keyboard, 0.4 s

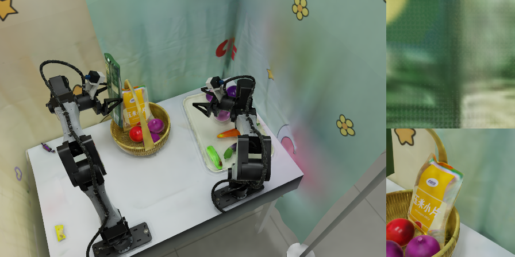R 19 920 816, -91 13 39, 39 0 92, 79. L -291 865 790, 79 23 56, 58 1 -82, 85. Camera 1164, -1 81 59, 100 1 0

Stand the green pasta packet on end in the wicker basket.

R> x1 L> d3 f20 s1 i3 e1 x41
